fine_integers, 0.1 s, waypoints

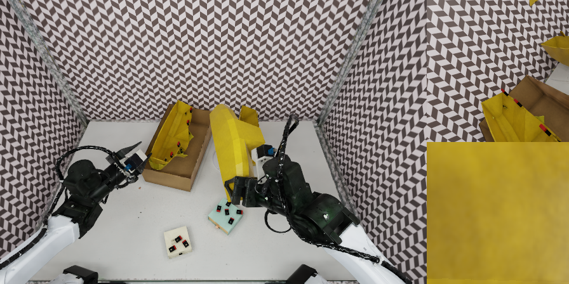R 217 -131 294, 62 51 -60, 24 -85 -46, 84. L 336 154 291, 82 -58 -2, -45 -61 -66, 43. Camera -117 -60 870, 64 1 -77, 0 -100 0
21658,-13104,29352,-24113,-809,-9516,8430,33574,15419,29074,-17259,13555,-21442,4311

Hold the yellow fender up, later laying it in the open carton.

20094,-11291,30282,-23842,-841,-8301,4351,31279,15283,29965,-15418,14281,-22210,4372
